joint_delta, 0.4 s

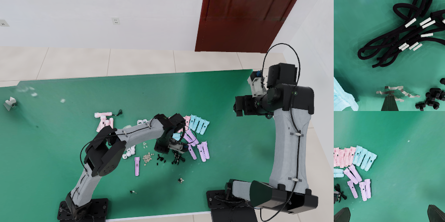R joints -14 77 98 -85 -7 -11, 270 -354 315, 45 1 -89, -1 -100 -2, 92. L joints -55 129 99 -60 0 54, 244 -38 17, -1 1 -100, -95 32 1, 1. Camera -85 -31 900, 52 -3 -85, -7 -100 0

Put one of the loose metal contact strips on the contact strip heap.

L507504509499500509499
